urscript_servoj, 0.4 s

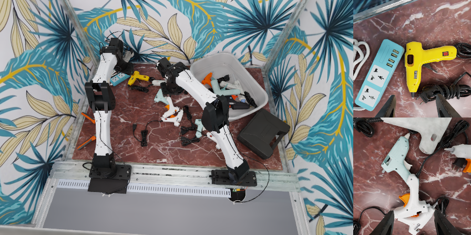R joints 42 137 138 -74 5 21, 406 35 136, 26 13 -96, 34 -94 -4, 53. L joints 2 144 142 -65 7 18, 574 297 107, 37 -11 -92, -30 -95 -1, 50. Camera -188 -31 951, 48 2 -88, 5 -100 0
servoj([0.7252, 2.3988, 2.4106, -1.2886, 0.0874, 0.3707]) # right
rq_move(110) # right
servoj([0.0284, 2.5160, 2.4767, -1.1399, 0.1243, 0.3087]) # left
rq_move(116) # left

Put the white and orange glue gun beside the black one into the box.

servoj([0.7265, 2.4134, 2.4213, -1.2880, 0.0932, 0.3766]) # right
rq_move(119) # left
